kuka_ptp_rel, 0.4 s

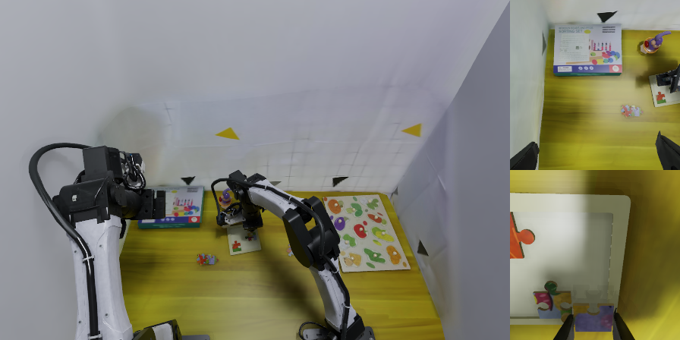R joints 33 129 100 -60 1 -66, 365 3 27, 2 0 -100, 99 16 2, 28. L joints 13 77 99 -84 6 11, 276 273 324, 48 0 -88, 1 -100 0, 92. Camera -77 23 903, 62 -4 -78, -5 -100 2

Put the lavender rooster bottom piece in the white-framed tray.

R: PTP_REL {A1 0.05, A2 0.14, A3 -0.60, A4 0.78, A5 0.00, A6 0.06}
R: GRIP(24.3)
